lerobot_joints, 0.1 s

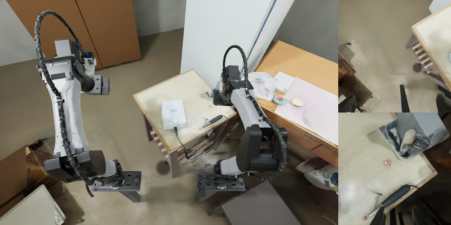R joints -1 81 64 -48 4 2, 335 -250 151, 44 -8 -89, -8 -100 5, 33. L joints 14 76 98 -83 5 12, 274 283 308, 48 3 -88, 2 -100 -3, 93. Camera -171 6 835, 54 -1 -84, 0 -100 1
{"right_j1.pos": -1.2, "right_j2.pos": 80.6, "right_j3.pos": 64.4, "right_j4.pos": -47.6, "right_j5.pos": 4.3, "right_j6.pos": 1.5, "right_grip.pos": 35, "left_j1.pos": 13.8, "left_j2.pos": 76.4, "left_j3.pos": 98.3, "left_j4.pos": -83.3, "left_j5.pos": 5.0, "left_j6.pos": 12.1, "left_grip.pos": 100}

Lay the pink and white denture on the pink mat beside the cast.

{"right_j1.pos": 0.4, "right_j2.pos": 84.5, "right_j3.pos": 61.5, "right_j4.pos": -39.3, "right_j5.pos": 7.0, "right_j6.pos": 4.7, "right_grip.pos": 35, "left_j1.pos": 13.8, "left_j2.pos": 76.4, "left_j3.pos": 98.3, "left_j4.pos": -83.3, "left_j5.pos": 5.0, "left_j6.pos": 12.1, "left_grip.pos": 100}
